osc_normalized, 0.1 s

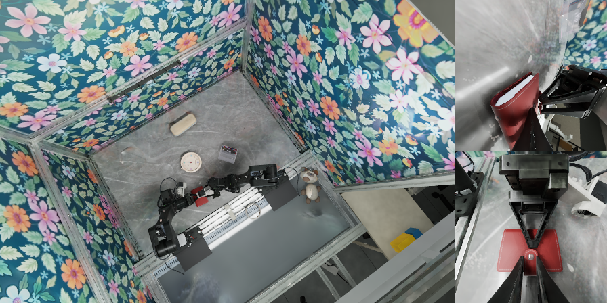R 162 80 34, 12 80 -59, 99 -15 0, 21. L 173 120 27, -12 -85 -51, -10 -50 86, 0. Camera 51 -19 1388, 18 -12 -98, -54 -84 0

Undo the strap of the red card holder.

[0.000, 0.000, 0.000, 0.000, 0.000, 0.000, 0.70, 0.000, 0.000, 0.000, 0.000, 0.000, 0.000, 1.00]
